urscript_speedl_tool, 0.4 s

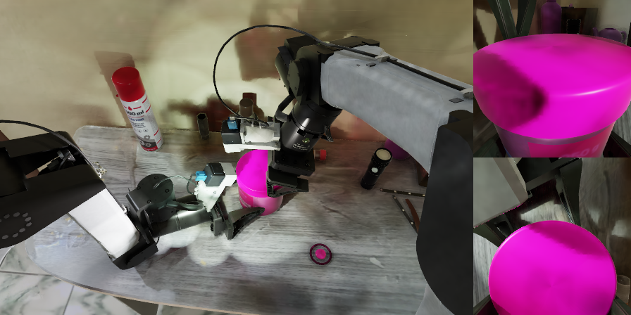R 48 495 318, -31 95 0, 7 2 100, 88. L 6 562 311, 93 10 35, 35 -1 -94, 81. Camera 595, -3 82 57, 100 4 0

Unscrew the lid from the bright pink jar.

speedl(in_tool([0.001, 0.016, 0.000, 0.27, 0.00, -0.69]), a=5) # right
rq_move(124) # right
speedl(in_tool([0.000, 0.000, 0.000, 0.00, 0.00, 0.00]), a=5) # left
rq_move(143) # left
